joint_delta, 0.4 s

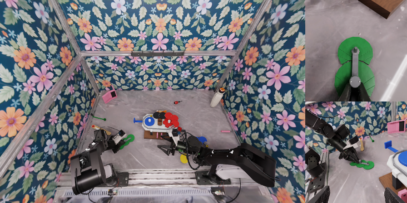R joints 53 74 13 56 -19 15, 168 7 160, 30 95 -10, 90 -32 -31, 74. L joints 22 72 19 -19 43 65, 221 267 20, 44 -55 -71, -78 -62 1, 12. Camera -119 62 883, 64 -1 -77, -1 -100 0

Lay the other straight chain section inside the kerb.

R500501503504501500501 L499492504488500499514
